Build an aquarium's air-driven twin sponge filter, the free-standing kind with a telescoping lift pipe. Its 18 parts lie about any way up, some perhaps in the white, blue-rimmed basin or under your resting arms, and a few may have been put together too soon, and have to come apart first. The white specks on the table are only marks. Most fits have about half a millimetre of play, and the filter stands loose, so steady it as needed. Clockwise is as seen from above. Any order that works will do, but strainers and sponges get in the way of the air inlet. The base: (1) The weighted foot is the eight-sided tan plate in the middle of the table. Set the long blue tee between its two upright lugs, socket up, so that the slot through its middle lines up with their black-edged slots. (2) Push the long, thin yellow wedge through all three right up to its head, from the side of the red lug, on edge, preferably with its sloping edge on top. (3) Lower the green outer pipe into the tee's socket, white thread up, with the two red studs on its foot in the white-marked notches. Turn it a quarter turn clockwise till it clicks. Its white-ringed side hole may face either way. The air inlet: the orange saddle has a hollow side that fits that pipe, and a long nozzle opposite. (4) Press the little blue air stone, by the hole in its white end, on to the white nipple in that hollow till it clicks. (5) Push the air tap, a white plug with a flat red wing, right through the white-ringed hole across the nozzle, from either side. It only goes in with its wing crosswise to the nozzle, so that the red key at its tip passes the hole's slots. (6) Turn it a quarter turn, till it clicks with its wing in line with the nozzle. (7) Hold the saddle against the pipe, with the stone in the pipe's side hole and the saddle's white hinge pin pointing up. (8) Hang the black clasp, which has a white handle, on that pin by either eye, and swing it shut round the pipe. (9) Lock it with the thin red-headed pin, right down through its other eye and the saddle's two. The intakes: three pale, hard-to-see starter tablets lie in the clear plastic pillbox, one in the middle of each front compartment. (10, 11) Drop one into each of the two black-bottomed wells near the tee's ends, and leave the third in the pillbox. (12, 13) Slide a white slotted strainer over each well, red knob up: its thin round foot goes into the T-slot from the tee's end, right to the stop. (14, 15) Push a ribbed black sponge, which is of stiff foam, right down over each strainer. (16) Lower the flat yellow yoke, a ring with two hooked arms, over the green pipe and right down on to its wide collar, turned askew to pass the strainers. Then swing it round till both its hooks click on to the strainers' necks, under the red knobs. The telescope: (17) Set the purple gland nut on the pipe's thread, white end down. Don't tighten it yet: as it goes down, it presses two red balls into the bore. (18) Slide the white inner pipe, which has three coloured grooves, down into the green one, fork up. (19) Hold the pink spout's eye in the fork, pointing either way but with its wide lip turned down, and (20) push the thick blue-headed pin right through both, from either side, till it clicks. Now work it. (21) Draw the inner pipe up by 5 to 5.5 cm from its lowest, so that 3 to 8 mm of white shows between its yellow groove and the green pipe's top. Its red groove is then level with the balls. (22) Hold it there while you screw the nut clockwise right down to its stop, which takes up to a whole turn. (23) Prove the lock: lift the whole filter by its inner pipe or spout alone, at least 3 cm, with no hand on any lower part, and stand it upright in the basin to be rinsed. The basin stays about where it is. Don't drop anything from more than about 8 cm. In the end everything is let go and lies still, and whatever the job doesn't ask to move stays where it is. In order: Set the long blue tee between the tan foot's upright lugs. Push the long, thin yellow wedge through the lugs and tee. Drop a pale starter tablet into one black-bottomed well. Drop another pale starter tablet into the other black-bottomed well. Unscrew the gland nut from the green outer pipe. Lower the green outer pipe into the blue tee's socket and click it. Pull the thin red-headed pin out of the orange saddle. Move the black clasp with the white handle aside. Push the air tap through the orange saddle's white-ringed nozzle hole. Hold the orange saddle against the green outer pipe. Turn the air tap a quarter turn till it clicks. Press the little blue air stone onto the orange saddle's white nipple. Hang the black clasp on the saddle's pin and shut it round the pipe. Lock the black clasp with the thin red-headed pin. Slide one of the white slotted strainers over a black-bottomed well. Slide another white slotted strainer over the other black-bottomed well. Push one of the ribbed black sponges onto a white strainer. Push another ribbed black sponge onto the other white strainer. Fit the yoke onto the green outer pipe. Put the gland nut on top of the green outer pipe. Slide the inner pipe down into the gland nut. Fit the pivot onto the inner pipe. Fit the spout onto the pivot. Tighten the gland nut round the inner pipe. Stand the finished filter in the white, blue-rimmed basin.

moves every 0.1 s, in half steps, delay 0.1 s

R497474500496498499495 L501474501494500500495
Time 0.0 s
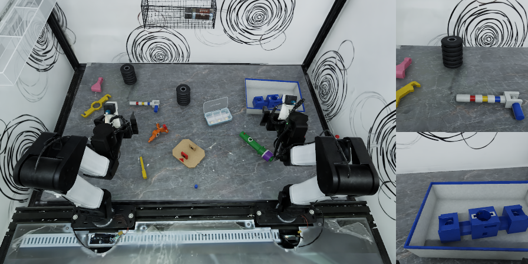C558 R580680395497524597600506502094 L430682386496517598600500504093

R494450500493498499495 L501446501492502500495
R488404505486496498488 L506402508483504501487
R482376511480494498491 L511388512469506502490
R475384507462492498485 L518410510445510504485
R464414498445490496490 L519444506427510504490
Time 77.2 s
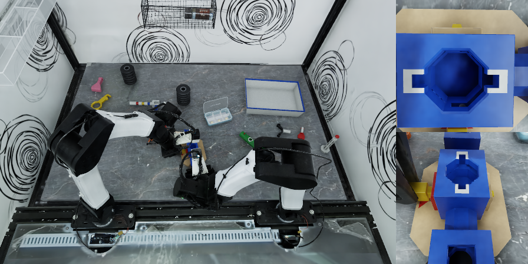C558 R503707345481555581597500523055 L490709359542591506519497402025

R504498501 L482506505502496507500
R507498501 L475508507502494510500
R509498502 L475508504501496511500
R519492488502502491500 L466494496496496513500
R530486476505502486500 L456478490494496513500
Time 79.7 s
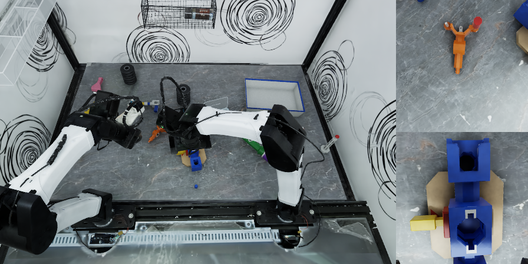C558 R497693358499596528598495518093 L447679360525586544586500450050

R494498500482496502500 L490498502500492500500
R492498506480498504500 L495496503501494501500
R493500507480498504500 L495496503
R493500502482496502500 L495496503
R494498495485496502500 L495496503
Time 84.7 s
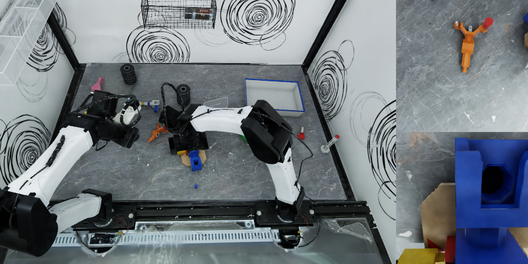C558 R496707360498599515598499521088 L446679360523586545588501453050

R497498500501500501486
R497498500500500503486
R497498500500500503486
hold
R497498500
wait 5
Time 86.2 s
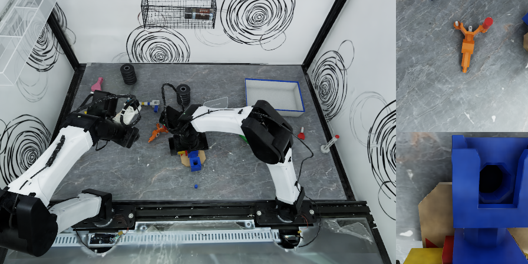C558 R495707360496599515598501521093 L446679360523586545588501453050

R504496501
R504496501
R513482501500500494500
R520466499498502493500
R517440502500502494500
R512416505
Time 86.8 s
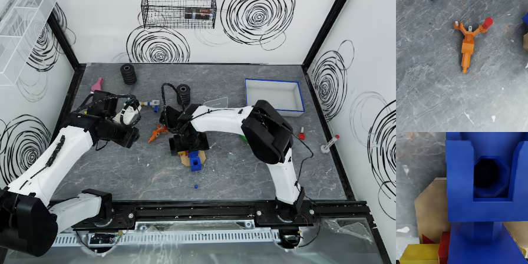C558 R496707359498599513598499521093 L446679360523586545588501453050

R509414514503486500486
R513424522504470498486
R521446530501456496479
R527464535500450492487
R530472538498444490483
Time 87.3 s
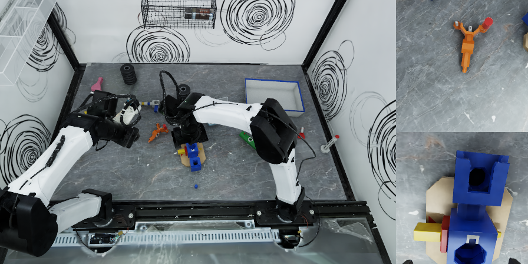C558 R498696363499599513594497535067 L446679360523586545588501453050

R528478538497440492489
R528486538497438492485
R528492538497438492490
R528500538494438492486
R526502540494438492490
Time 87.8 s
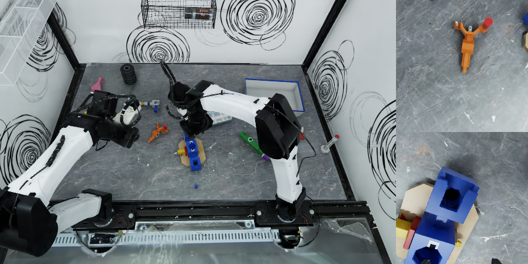C558 R503692372498599512577494564044 L446679360523586545588501453050

R525508541492436490486
R528510541492436490491
R526512540491436492486
R528512538493436493491
R528512538493436493487
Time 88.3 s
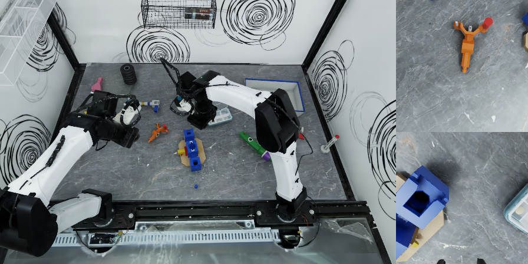C558 R509693381500600510550492586021 L446679360523586545588501453050

R526512537491436495492
R525514538491436495495
R526516537490436496500
R526518534490436496500
R524518533490438496500
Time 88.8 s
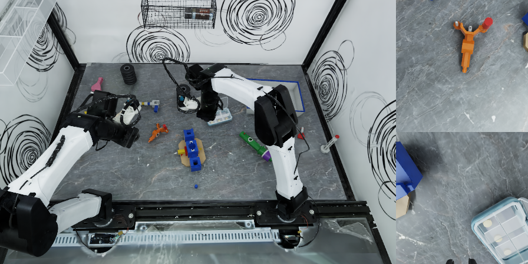C558 R514694390500600507518493598013 L446679360523586545588501453050

R515516519491452498500
R512516516491456498500
R511516512490460499500
R511516515492464500500
R510516509492470500500
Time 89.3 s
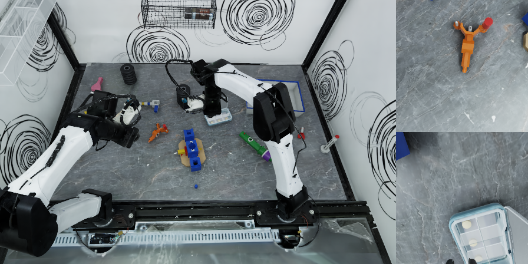C558 R516696395500600506492494599013 L446679360523586545588501453050

R510516507492472500500
R507518507492472500500
R507520507492470500500
R507522507490470499500
R507518504492476500500
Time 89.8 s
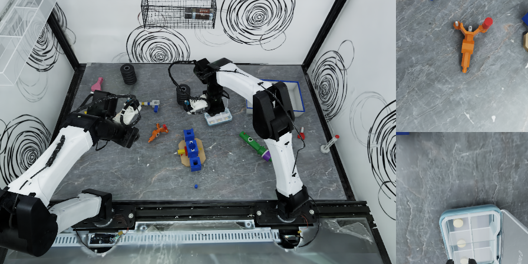C558 R518698397500600504476496597013 L446679360523586545588501453050

R503514500492484500500
R503510494492490500500
R500508494493494502500
R501510493492496500500
R501510493492498500500
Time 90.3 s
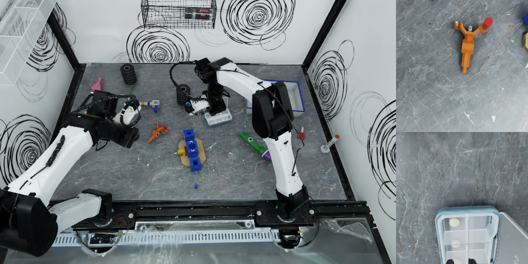C558 R518698398500600504470496595013 L446679360523586545588501453050

R503510494493498502500
R504506496
R503502497
R501502496
hold
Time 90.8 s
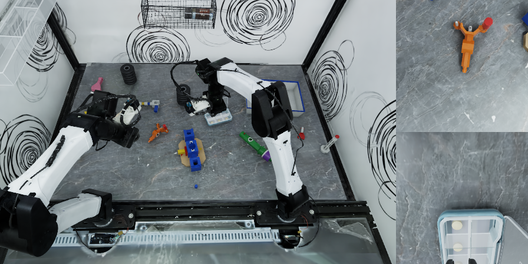C558 R518699398499600501469499595013 L446679360523586545588501453050

hold
hold
R500510497
R498520496
R497530497
R495536503
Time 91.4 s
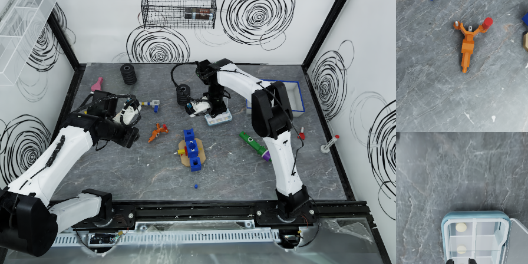C558 R519701396500600499469501595013 L446679360523586545588501453050

R495534509
R495532509
R495530509
R495528509
R495528509
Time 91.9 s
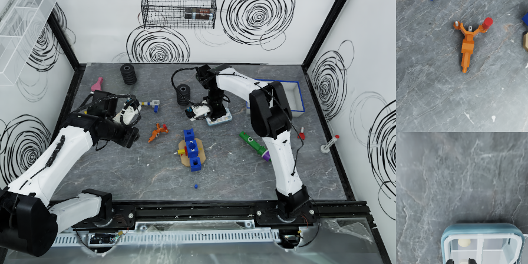C558 R519706397500600499469500595013 L446679360523586545588501453050

R496528507
R495522506
R495522506
R496522507
R496522504
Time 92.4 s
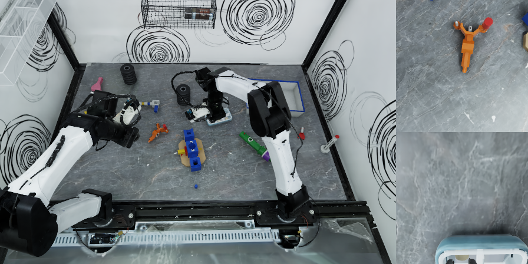C558 R519710397499600500469500595013 L446679360523586545588501453050

R496516504
R496512504
R496508504
R497508503
R497508503
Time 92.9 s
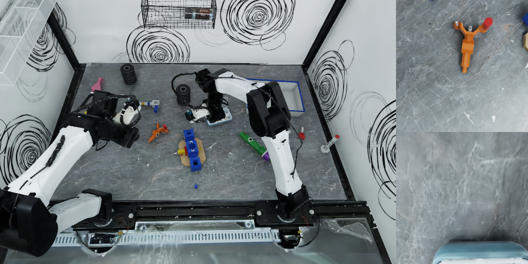C558 R519711397499600500469500595013 L446679360523586545588501453050

R499506501
R499504501
hold
hold
R500500500501500499487
